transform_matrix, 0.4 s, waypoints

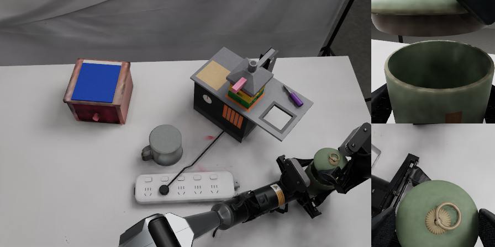R 323 -342 127, 42 41 -81, 69 -72 0, 80. L 319 -337 43, 37 -92 -14, -93 -38 0, 81. Camera 8 6 847, 51 -1 -86, -2 -100 0
right matrix: 0.587 0.693 0.420 0.323 0.561 -0.721 0.407 -0.342 0.584 -0.003 -0.811 0.127; gripper: 0.080
left matrix: 0.051 -0.926 0.373 0.319 -0.134 -0.377 -0.917 -0.337 0.990 -0.003 -0.143 0.043; gripper: 0.081

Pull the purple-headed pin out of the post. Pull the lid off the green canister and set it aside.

right matrix: 0.586 0.692 0.421 0.323 0.560 -0.722 0.407 -0.342 0.585 -0.003 -0.811 0.128; gripper: 0.039
left gripper: 0.100
